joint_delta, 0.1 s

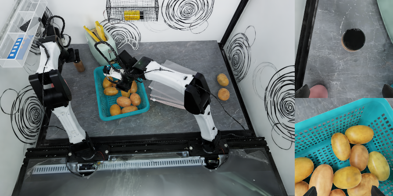R joints 51 121 110 -46 -6 -23, 320 136 162, 26 49 -83, 95 -26 14, 72. L joints 13 117 109 -57 0 2, 479 422 168, 41 8 -91, 20 -98 0, 91. Camera -198 27 901, 49 -3 -87, -5 -100 1

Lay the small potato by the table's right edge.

R508539532496490492501
